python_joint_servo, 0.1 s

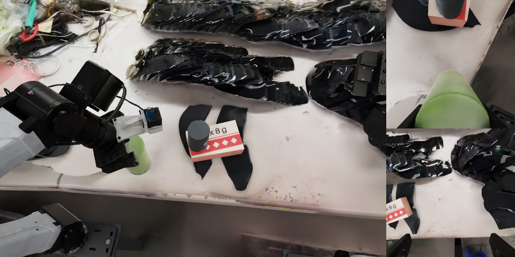R joints 3 85 101 -82 -2 4, 313 -281 299, 41 5 -91, -1 -100 -6, 94. L joints -25 67 56 -65 11 37, 192 175 152, 13 -27 -96, -89 -45 1, 67. Camera 6 -11 699, 42 9 -90, 14 -99 -3
right.servo_j([0.046, 1.477, 1.766, -1.437, -0.030, 0.071])
right.gripper.move(0.094)
left.servo_j([-0.432, 1.172, 0.977, -1.140, 0.191, 0.638])
left.gripper.move(0.067)

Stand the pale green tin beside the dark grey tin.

right.gripper.move(0.095)
left.servo_j([-0.433, 1.170, 1.024, -1.195, 0.188, 0.639])
left.gripper.move(0.047)
